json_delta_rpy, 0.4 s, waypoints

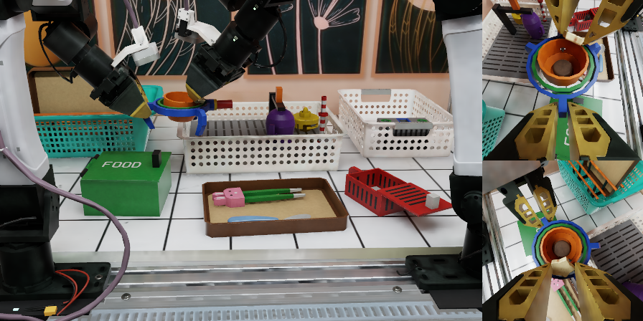R 281 87 192, 28 57 -77, 91 -42 1, 29. L 285 183 159, 9 -69 -72, -99 -13 -1, 9. Camera -572 51 403, 93 -4 -37, -4 -100 0

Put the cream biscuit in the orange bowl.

{"right": {"position": {"x": -6.7, "y": -8.4, "z": 30.8}, "rotation": {"roll": 4.4, "pitch": -1.3, "yaw": 1.4}, "grip": 0.20}, "left": {"position": {"x": -2.0, "y": -2.6, "z": 1.7}, "rotation": {"roll": -1.0, "pitch": 0.2, "yaw": -0.3}, "grip": 0.00}}
